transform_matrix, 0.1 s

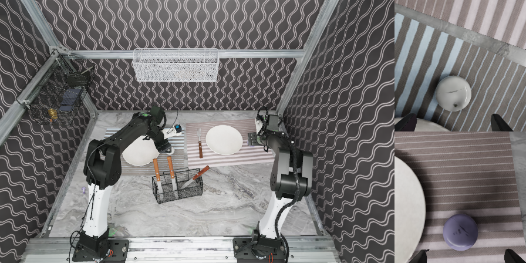R 479 -374 72, 57 1 -82, 3 -100 0, 72. L 445 84 70, 13 -31 -94, -92 -39 0, 73. Camera -116 -58 888, 62 -1 -78, -1 -100 0
right matrix: 0.821 0.031 0.570 0.479 0.028 -1.000 0.013 -0.374 0.570 0.005 -0.822 0.072; gripper: 0.072
left matrix: 0.372 -0.919 0.130 0.445 -0.867 -0.394 -0.306 0.084 0.333 0.001 -0.943 0.070; gripper: 0.073

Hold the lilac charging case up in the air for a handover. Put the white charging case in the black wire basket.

right matrix: 0.827 0.030 0.562 0.486 0.027 -1.000 0.015 -0.372 0.562 0.003 -0.827 0.046
left matrix: 0.368 -0.921 0.131 0.449 -0.867 -0.391 -0.309 0.080 0.336 0.000 -0.942 0.049; gripper: 0.072
